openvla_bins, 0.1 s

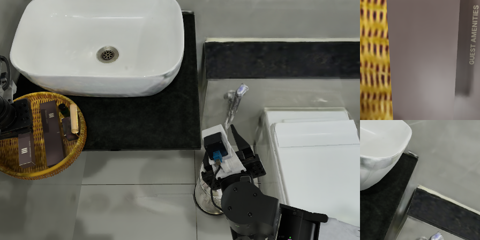R 84 29 550, -14 -78 61, 91 -34 -24, 40. L -376 27 687, -5 36 93, 95 -27 15, 27. Camera 701, 1 -49 -87

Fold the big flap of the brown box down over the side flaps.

128 128 128 128 128 128 108 128 128 128 128 128 128 66
